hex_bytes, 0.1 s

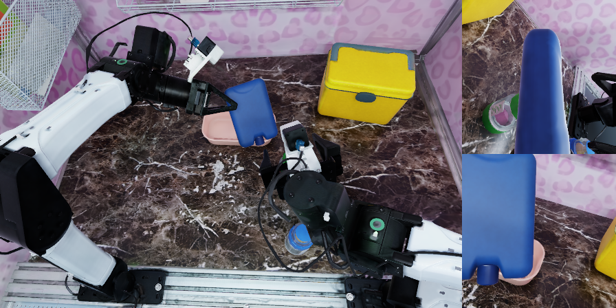R 80 468 252, -16 31 94, 96 -16 22, 92. L -40 452 351, 93 37 -7, 24 -71 -66, 25. Camera 699, -7 88 46, 100 8 0

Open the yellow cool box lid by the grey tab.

7F68198157F87FA7D80008087E97E380D80F7F9FFF
